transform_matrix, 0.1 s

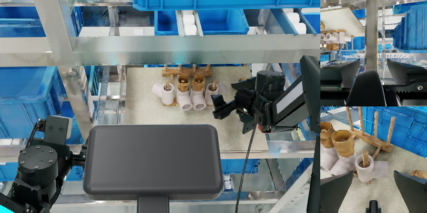R 495 -196 44, 71 39 -58, 50 -86 3, 68. L 312 176 133, 89 -16 -43, 18 98 0, 64. Camera -47 -7 799, 55 -1 -83, -2 -100 0
right matrix: 0.489 0.501 0.714 0.495 0.315 -0.865 0.391 -0.196 0.814 0.034 -0.580 0.044; gripper: 0.068
left matrix: -0.420 0.180 0.890 0.312 0.081 0.984 -0.161 0.176 -0.904 0.005 -0.427 0.133; gripper: 0.064

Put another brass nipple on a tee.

right matrix: 0.323 0.620 0.715 0.487 0.580 -0.727 0.367 -0.208 0.748 0.297 -0.594 0.051
left matrix: -0.420 0.179 0.890 0.313 0.081 0.984 -0.160 0.176 -0.904 0.005 -0.427 0.133; gripper: 0.063
